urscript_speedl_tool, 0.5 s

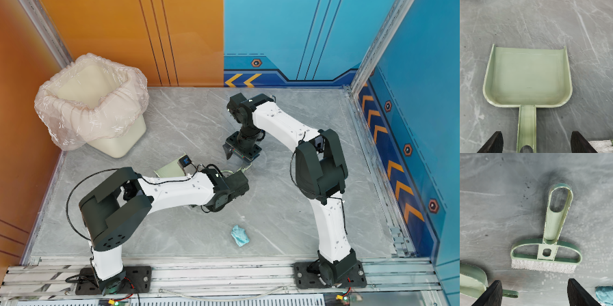R 36 776 454, -25 95 -17, 76 9 -64, 58. L -105 783 382, -44 66 61, 79 -5 61, 59. Camera 851, 2 85 53, 100 -2 0

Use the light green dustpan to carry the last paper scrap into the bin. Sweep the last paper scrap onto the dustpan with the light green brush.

speedl(in_tool([0.001, 0.001, 0.006, -0.01, -0.02, 0.05]), a=5) # right
rq_move(95) # right
speedl(in_tool([-0.018, 0.002, 0.003, 0.00, 0.01, -0.01]), a=5) # left
rq_move(95) # left
